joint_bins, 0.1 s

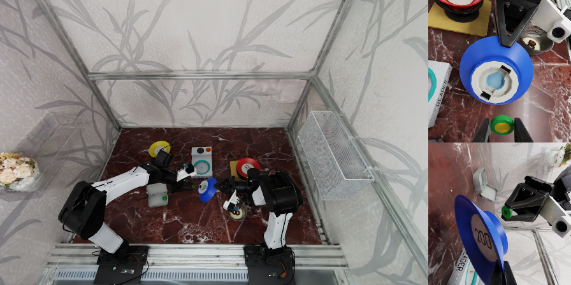R joints 12 109 25 67 -73 -105, 273 -86 102, 9 99 -8, 3 8 100, 3. L joints -28 95 58 -27 44 38, 265 34 110, -5 -75 -65, -97 -13 21, 23. Camera -107 -85 905, 63 1 -78, 1 -100 -1

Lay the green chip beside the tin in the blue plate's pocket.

128 128 128 128 128 128 0 128 130 128 132 132 131 52
